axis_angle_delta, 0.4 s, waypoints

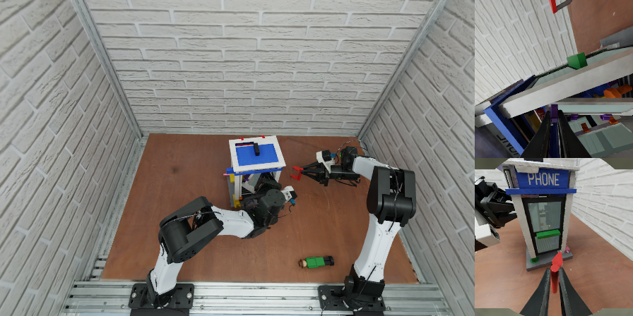R 425 -202 134, 17 97 -18, 98 -17 0, 11. L 372 -35 188, 100 -1 -8, -7 37 -93, 9. Camera -121 68 897, 62 0 -78, 1 -100 1

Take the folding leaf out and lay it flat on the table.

right position: 0.0 0.0 0.0; rotation: 0.68 0.73 0.04 0.1; gripper: 0.0
left position: 0.2 0.1 0.2; rotation: -0.32 -0.68 0.66 0.7; gripper: 0.0
